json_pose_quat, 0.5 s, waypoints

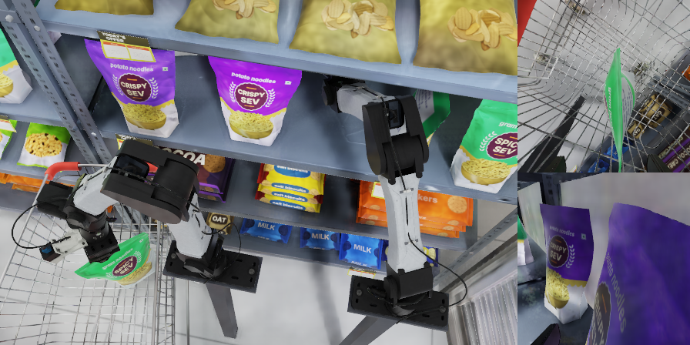R 549 153 207, 59 81 4, 81 -59 2, 62. L -7 476 -3, -14 16 -98, 74 67 0, 60. Camera -294 43 1095, 45 9 -89, 20 -98 0
{"right": {"position": [0.549, 0.153, 0.207], "rotation": [0.321, -0.613, -0.320, -0.647], "gripper": 0.062}, "left": {"position": [-0.007, 0.476, -0.003], "rotation": [0.096, -0.403, -0.909, -0.045], "gripper": 0.060}}

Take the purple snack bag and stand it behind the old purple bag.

{"right": {"position": [0.546, 0.155, 0.195], "rotation": [0.325, -0.621, -0.322, -0.636]}, "left": {"position": [-0.006, 0.476, -0.003]}}
